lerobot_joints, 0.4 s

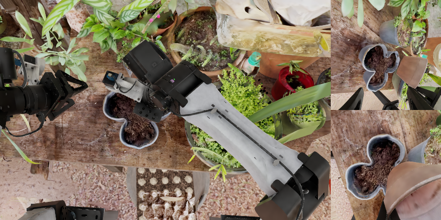R joints 46 108 100 -59 -4 -28, 303 60 176, 22 34 -91, 95 -29 12, 3. L joints 11 74 66 -57 35 -34, 302 225 205, 45 -51 -74, 41 -62 67, 65. Camera 51 -7 797, 35 2 -94, 5 -100 0
{"right_j1.pos": 46.1, "right_j2.pos": 107.5, "right_j3.pos": 100.4, "right_j4.pos": -59.3, "right_j5.pos": -4.4, "right_j6.pos": -27.9, "right_grip.pos": 4, "left_j1.pos": 10.6, "left_j2.pos": 73.9, "left_j3.pos": 66.0, "left_j4.pos": -56.7, "left_j5.pos": 35.4, "left_j6.pos": -33.8, "left_grip.pos": 69}

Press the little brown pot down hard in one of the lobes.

{"right_j1.pos": 50.2, "right_j2.pos": 122.5, "right_j3.pos": 116.9, "right_j4.pos": -79.4, "right_j5.pos": 8.7, "right_j6.pos": -35.4, "right_grip.pos": 0, "left_j1.pos": 9.4, "left_j2.pos": 80.9, "left_j3.pos": 75.3, "left_j4.pos": -68.6, "left_j5.pos": 24.4, "left_j6.pos": -46.8, "left_grip.pos": 59}
